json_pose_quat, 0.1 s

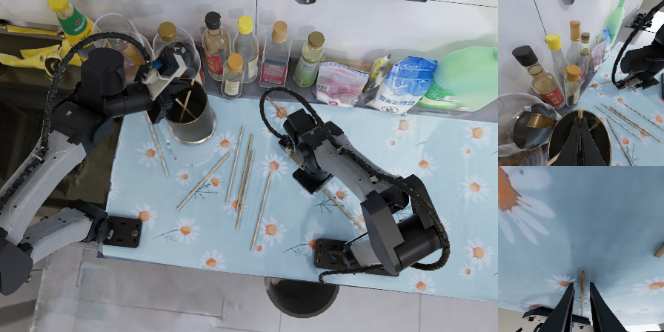R 171 -201 13, -13 -14 -98, 76 -66 -1, 24. L 300 108 218, 46 -74 -49, -84 -54 2, 3. Camera -8 -53 1021, 19 2 -98, 11 -99 0
{"right": {"position": [0.171, -0.201, 0.013], "rotation": [0.038, 0.905, 0.413, -0.092], "gripper": 0.024}, "left": {"position": [0.300, 0.108, 0.218], "rotation": [0.250, 0.758, -0.411, 0.440], "gripper": 0.003}}

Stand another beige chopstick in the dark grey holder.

{"right": {"position": [0.175, -0.198, 0.006], "rotation": [0.035, 0.906, 0.414, -0.082], "gripper": 0.019}, "left": {"position": [0.300, 0.110, 0.214], "rotation": [0.259, 0.745, -0.410, 0.458], "gripper": 0.018}}
